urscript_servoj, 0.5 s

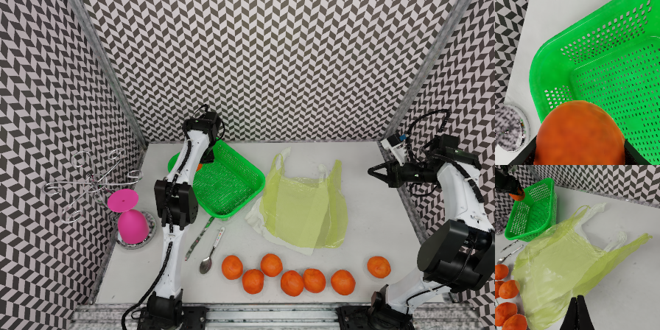R joints -23 95 90 -69 -54 -46, 366 -316 260, 47 67 -58, 60 -72 -35, 0. L joints -12 140 144 -85 -27 -29, 503 283 150, 22 43 -88, 37 -87 -33, 61. Camera -120 67 903, 63 1 -78, 0 -100 -1
servoj([-0.4056, 1.6545, 1.5687, -1.2033, -0.9435, -0.7997]) # right
rq_move(255) # right
servoj([-0.2062, 2.4383, 2.5075, -1.4763, -0.4772, -0.5037]) # left
rq_move(92) # left

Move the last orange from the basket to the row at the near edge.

servoj([-0.3339, 1.7089, 1.5892, -1.3369, -0.2870, -0.6200]) # left
rq_move(108) # left
